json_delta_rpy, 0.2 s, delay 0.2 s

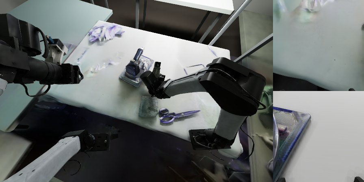R 392 -69 14, 85 -20 -48, -23 -97 1, 78. L 258 329 214, 41 0 -91, 1 -100 0, 70. Camera 38 78 562, 39 -3 -92, -4 -100 2

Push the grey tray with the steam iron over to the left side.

{"right": {"position": {"x": -2.7, "y": 21.7, "z": 4.6}, "rotation": {"roll": 3.9, "pitch": -0.1, "yaw": 2.8}, "grip": 0.84}}
